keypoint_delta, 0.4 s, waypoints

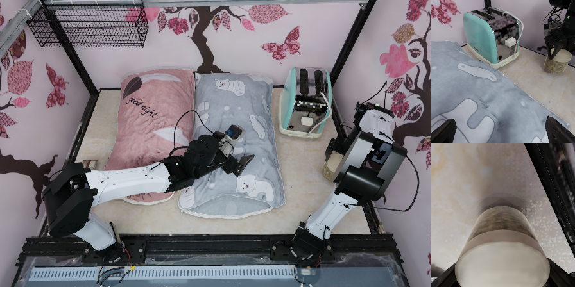R 427 779 444, -4 100 -6, 85 0 -53, 81. L 67 659 437, 72 35 60, 64 2 -77, 93. Camera 869, -1 82 57, 100 2 0

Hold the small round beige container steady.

R435421471553502506451501513 L507513449515435504510434511
